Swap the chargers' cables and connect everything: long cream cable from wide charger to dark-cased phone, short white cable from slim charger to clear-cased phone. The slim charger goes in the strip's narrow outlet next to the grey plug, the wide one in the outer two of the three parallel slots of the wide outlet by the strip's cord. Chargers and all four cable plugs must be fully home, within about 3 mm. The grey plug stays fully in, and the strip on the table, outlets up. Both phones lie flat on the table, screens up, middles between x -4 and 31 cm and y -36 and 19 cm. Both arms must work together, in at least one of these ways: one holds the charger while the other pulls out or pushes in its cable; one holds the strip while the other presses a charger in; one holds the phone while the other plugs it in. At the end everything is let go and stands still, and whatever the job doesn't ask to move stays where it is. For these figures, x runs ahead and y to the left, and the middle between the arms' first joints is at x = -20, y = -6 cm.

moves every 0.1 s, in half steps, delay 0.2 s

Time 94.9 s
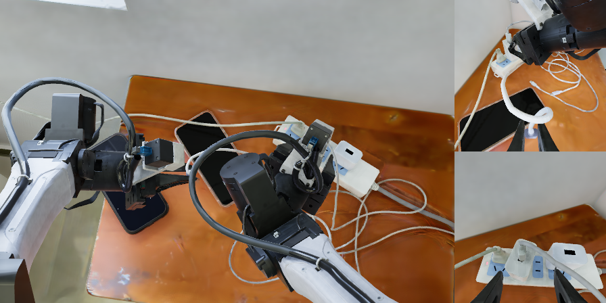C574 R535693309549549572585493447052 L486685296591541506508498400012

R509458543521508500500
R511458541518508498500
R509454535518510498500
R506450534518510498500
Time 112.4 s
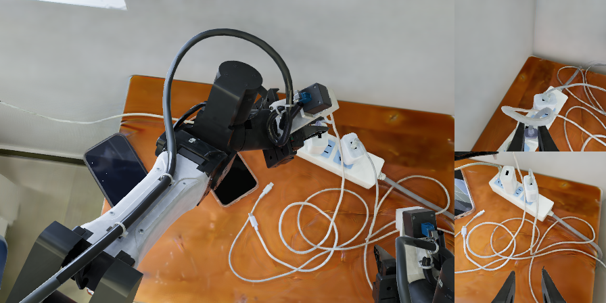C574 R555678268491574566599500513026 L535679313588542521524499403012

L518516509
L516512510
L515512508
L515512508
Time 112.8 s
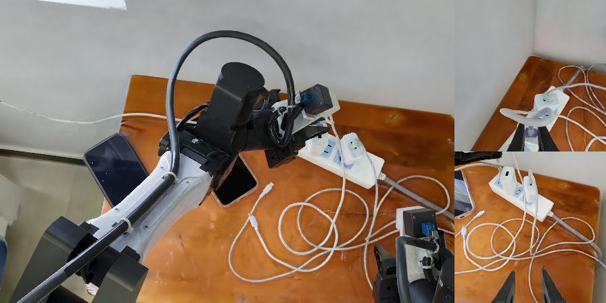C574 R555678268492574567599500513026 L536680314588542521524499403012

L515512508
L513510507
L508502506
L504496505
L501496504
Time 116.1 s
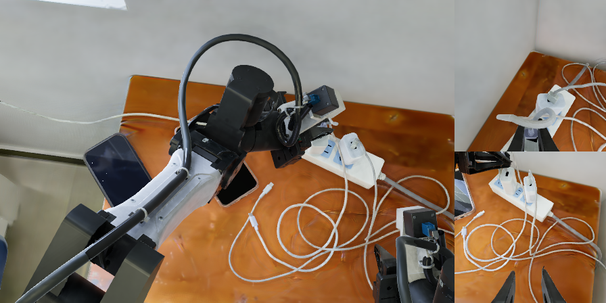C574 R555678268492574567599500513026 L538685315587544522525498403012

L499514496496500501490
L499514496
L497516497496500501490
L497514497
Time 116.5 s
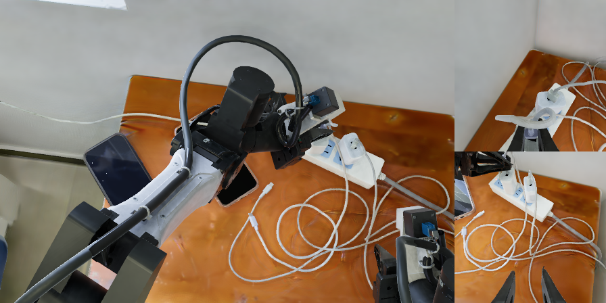C574 R555678268492574567599500513026 L538686315587545521525497403012

L497510497
L497510497
L497510497
L497510497
L497508497
L497508497
L497508497
L497506497
L497506497
L497506497
L499506496
L497506497
L497506499
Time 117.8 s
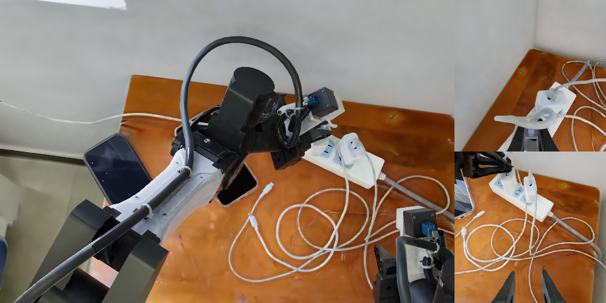C574 R555678268492574567599500513026 L538687315587545521525497403012

L499506498
L499504498
L499504498
L499504498
L499504498
L499504498
hold
L499504498
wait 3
L497508499503500497490
L497514497510500493490
L497520497507498496490
L494524495500498500490
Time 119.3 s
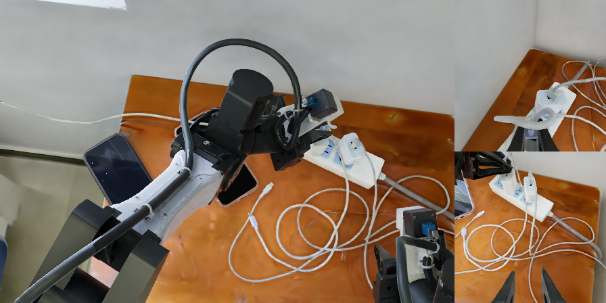C574 R555678268492574567599500513026 L538688314588543522525498403012

L495530497495496504490
L492538496494496506490
L491544497492496509490
L490552495491496511490
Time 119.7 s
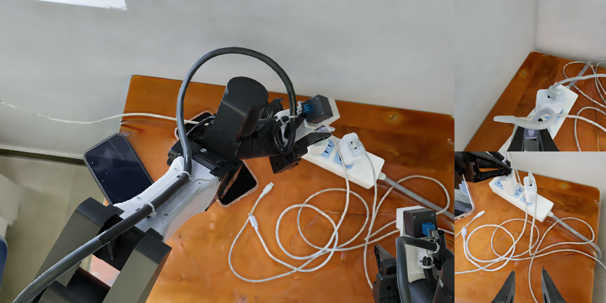C574 R555678268492574567599500513026 L538688314589540523525500403012

L487558493489494512490
L486564494489494512490
L485570492488494514490
L482576491486494515490
L485566492488494514490
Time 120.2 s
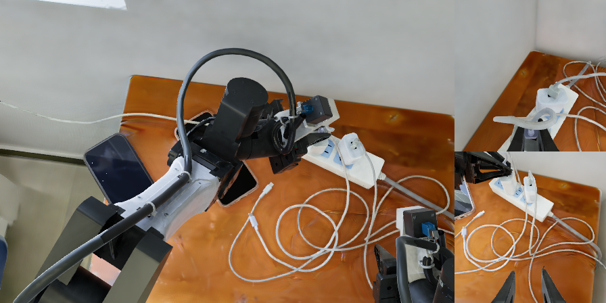C574 R555678268492574567599500513026 L538689314589540523525500403012

L485564492488494514490
L485564492488494514490
L485564492488494514490
L485564492490494514490
L485564492490494514490
L487556493491494511490
L492544494492496509490
L494536495494498508490
L497526497495498506490
L497516499497498505490
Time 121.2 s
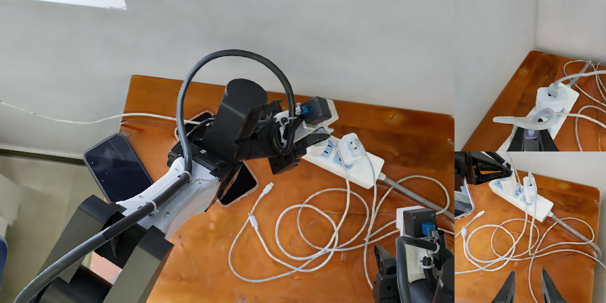C574 R555678269492574567599500513026 L538690314589540523525500403012

L500510500499500503490
L500510500
L500512500
L500512500
L500512500
L500512500
L500512500
L500510500
L500508500
L501508502
L501508502
L501508502
L501508502
L501508502
L501508502
L501508502
L501508502
L500508500
L500500500501500502540
L500492500500500500540
L494482502502498499540
L485476511504494501529
L464466507505492503521
L447454504508492500507
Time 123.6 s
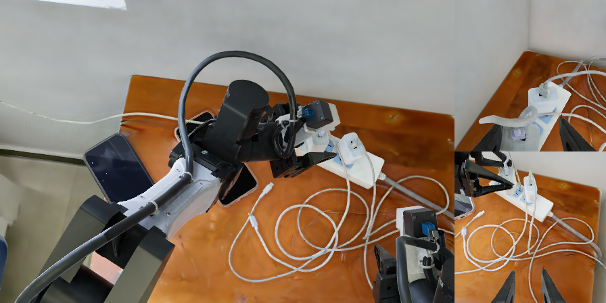C574 R555678269492574567599500513026 L539690311590540518521497402064

L430440505508490500500
L424434505508488498500
L425436507504480499500
L428434510502472499500
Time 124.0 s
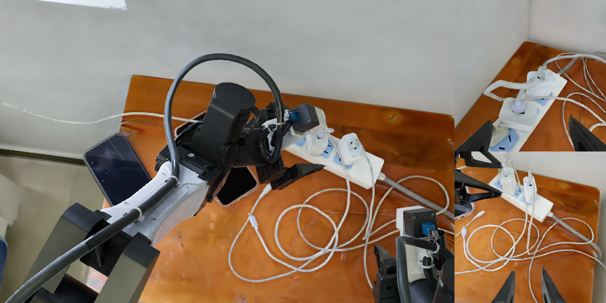C574 R555678269492574567599500513026 L531692309587545518524493403078

R483506512498510501500 L434426516501464502500
R468514525494520502500 L436424524499458503500
R452520536491536505500 L437428528497454503500
R452530542487550504500 L434436529495452504500
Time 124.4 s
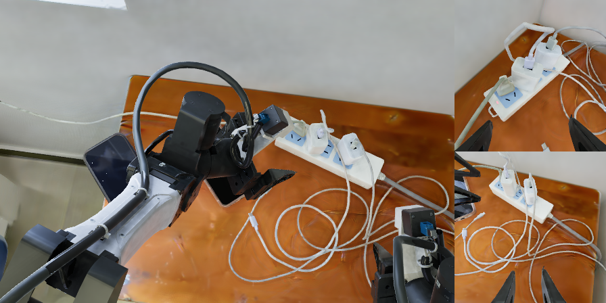C574 R553678270492573568599500512026 L519693307581553524537484409078

R452528548489560504500 L434440529493452504500
R457522551491564505500 L432438530495450504500
R457520551493566504500 L432438530495450504500
R455516552495566506500 L432440530495450506500
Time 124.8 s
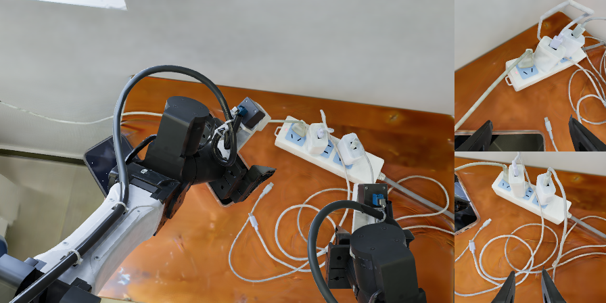C574 R542684276501580560600500498026 L509694306570564531557476422078

R452522548495564504500 L432440531495450506500
R452526546495564504500 L432440531497450505500
R447526546495562504500 L433436535500450506500
R445524546497560503500 L435430539502450506500
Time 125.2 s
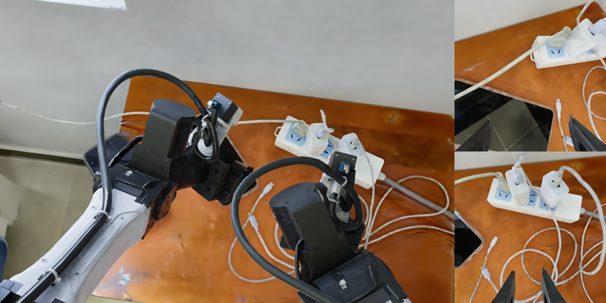C574 R532687285516584552596500471026 L499696305556575534575471441078

R441526547499558504500 L434428545502450506500
R441528547499558504500 L437420553506450505500
R458538532501546502500 L438418557508452506500
R471548522503534501500 L439422552506452506500
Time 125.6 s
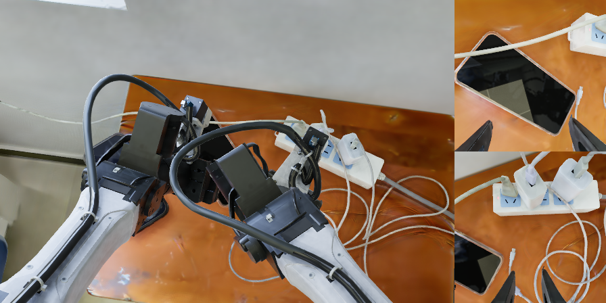C574 R522691293528587540585498447026 L488699303540586531589471465078

R490552503502522499500 L437424553506452506500
R499552496501514496500 L437430553505450509500
R502538493500508494500 L434438552503450510500
R505530488498504492500 L434448550501452510500
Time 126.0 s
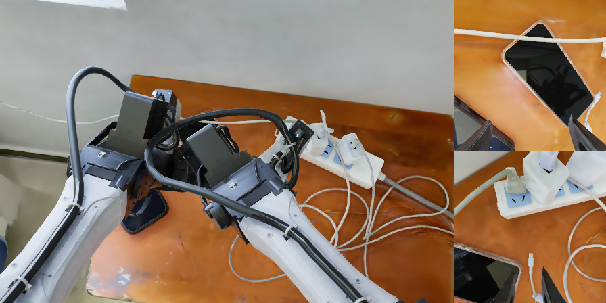C574 R517697298531588536575500434026 L478698303527592527596476489078

R506526486498502492500 L433454546499452511500
R506524486498502492500 L433454546500452513500
R508524485495502491500 L433454546500452513500
R507524483495502491500 L431456547500452515500
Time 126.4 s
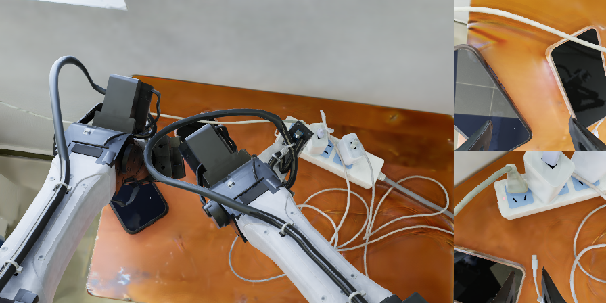C574 R516698299531588536574502433026 L468698303513597518598484514078

R508524485495500491500 L431458547500452515500
R509516487496500493500 L430460545500452515500
R506508494 L449458545510466512500
L460470546516474510500
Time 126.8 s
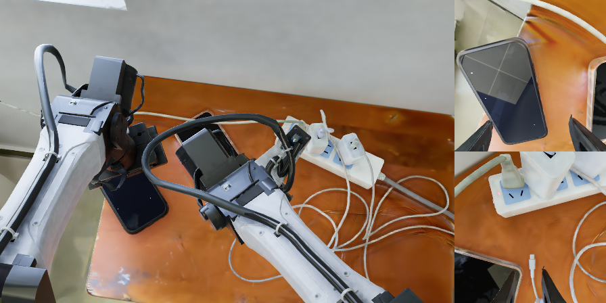C574 R516700297533588535574499432026 L459698303502600504593496536078

L469478543515480508500
L469484541513480507500
L471480540514484506500
L479474540518488505500
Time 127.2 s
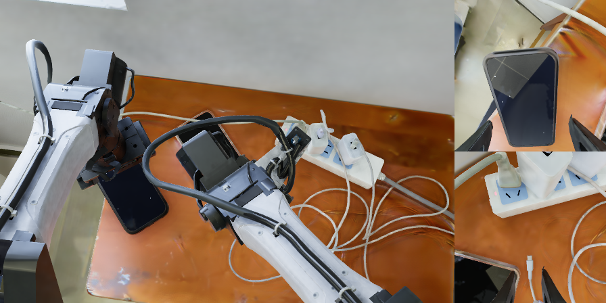C574 R517701297534587535573499432026 L454701303498600499588503547078

L484472543520492504500
L488476541522494504500
L488480541522496504500
L486482536520496504500
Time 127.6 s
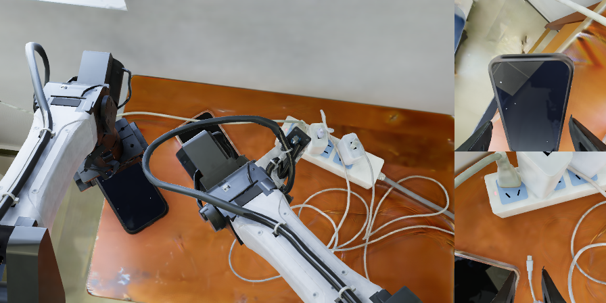C574 R517701297534587535573498432026 L452703303497600496586505551078

L485486528516496504500
L486486523514496504500
L486482523514496504500
L487476525516496504500
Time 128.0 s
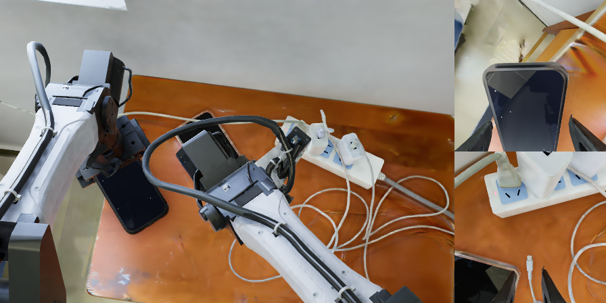C574 R517701297534587535573498432026 L452705305497600499586504551078

L487474527516496504500
L487474527516496504500
L488474523514496504500
L493476517513498502500
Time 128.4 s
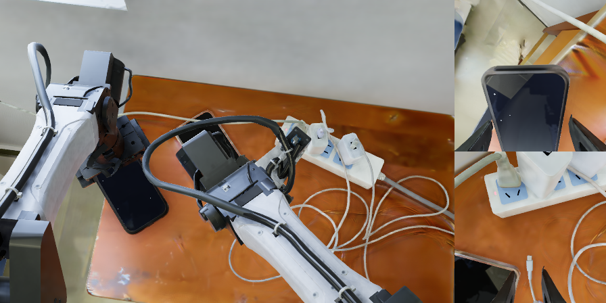C574 R517701297534587535573498432026 L452705306496600499586504552078

L496476514511498501500
L499478509508500500500
L499486504
L501494502
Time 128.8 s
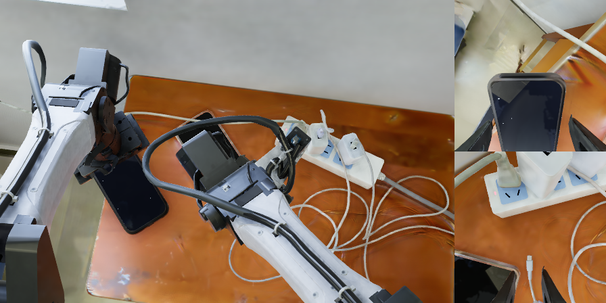C574 R517701297534587535573498432026 L450704308495600504585502553078

hold
hold
hold
R498514494500500500493 L497502497502500499515
R495528491500498500493 L493506492504500501515
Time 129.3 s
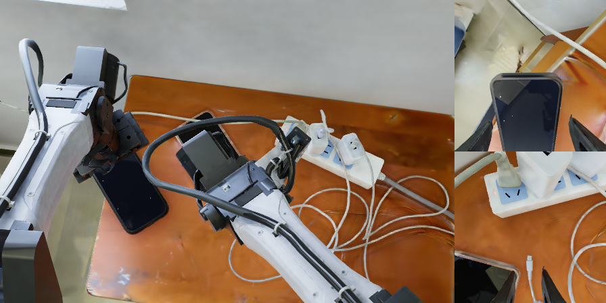C574 R517701297534587535573498432026 L450703308495600505585502553078

R495532491 L493508490502500499507
R495528497 L496508489
R498522501 L498514494
R497520503 L500520494
